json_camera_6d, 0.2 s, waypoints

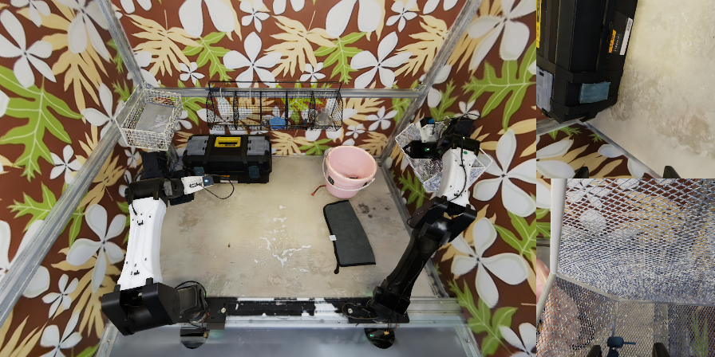R 567 -117 880, -12 -13 98, 99 -3 12, 27. L -269 27 755, 12 -2 99, 21 98 0, 45. Camera 882, 0 -63 -78
{"right": {"position": [0.567, -0.117, 0.880], "rotation": [-0.013, -0.991, -0.130, 0.993, -0.029, 0.117], "gripper": 0.027}, "left": {"position": [-0.269, 0.027, 0.755], "rotation": [0.970, -0.209, -0.123, 0.210, 0.978, -0.004], "gripper": 0.045}}

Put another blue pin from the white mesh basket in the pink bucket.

{"right": {"position": [0.567, -0.118, 0.880], "rotation": [-0.013, -0.990, -0.137, 0.993, -0.029, 0.117], "gripper": 0.028}, "left": {"position": [-0.269, 0.027, 0.755], "rotation": [0.970, -0.209, -0.122, 0.210, 0.978, -0.003], "gripper": 0.045}}
